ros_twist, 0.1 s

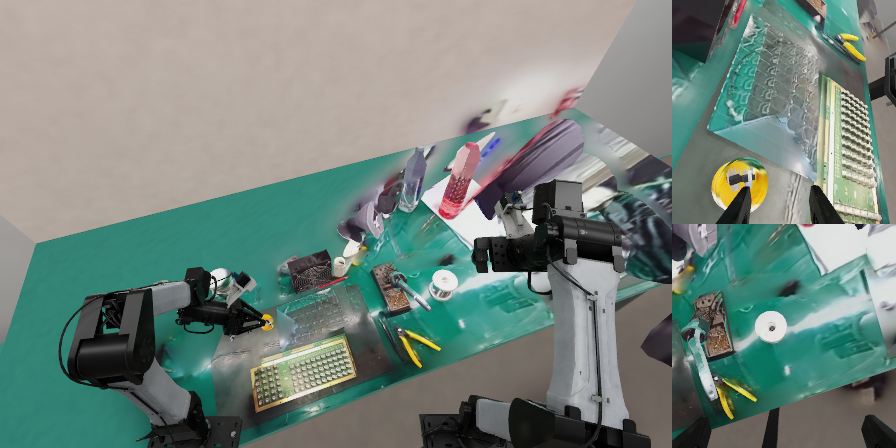R 273 -353 317, 48 0 -87, 1 -100 0, 95. L 255 197 63, 7 -84 -54, -72 -42 56, 39. Camera -103 -30 876, 65 2 -76, 0 -100 -2

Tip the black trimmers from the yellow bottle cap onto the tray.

right_twist: {linear: {x: 0.000, y: 0.000, z: 0.000}, angular: {x: 0.00, y: 0.00, z: 0.00}}
right_gripper: {position: 0.095}
left_twist: {linear: {x: 0.021, y: 0.002, z: 0.003}, angular: {x: 0.09, y: -0.74, z: -0.34}}
left_gripper: {position: 0.072}
